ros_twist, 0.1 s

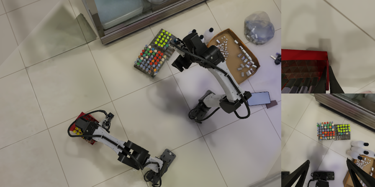R 268 -261 307, 47 1 -88, 0 -100 -1, 89. L 383 258 48, -2 -6 -100, -100 -2 2, 4. Camera 179 174 1436, 11 -16 -98, -80 -60 0

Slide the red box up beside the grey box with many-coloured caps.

right_twist: {linear: {x: 0.000, y: 0.000, z: 0.000}, angular: {x: 0.00, y: 0.00, z: 0.00}}
right_gripper: {position: 0.090}
left_twist: {linear: {x: -0.009, y: -0.085, z: -0.018}, angular: {x: 0.05, y: 0.01, z: -0.01}}
left_gripper: {position: 0.000}
